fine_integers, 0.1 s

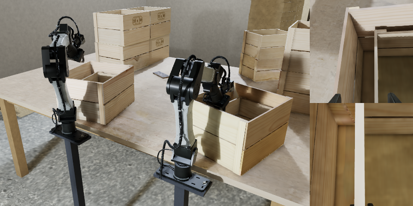R 359 -315 150, 57 -16 -81, -26 -96 0, 12. L 267 490 291, 72 29 -63, 25 -95 -16, 47. Camera -781 -699 687, 77 50 -40, 55 -84 0
35856,-31549,15013,28845,-3858,9393,1200,26711,48950,29061,-26184,-2387,-11958,4749

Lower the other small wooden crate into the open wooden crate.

35623,-31388,14558,29051,-4006,9190,3010,26718,48964,29038,-26194,-2389,-11943,4818
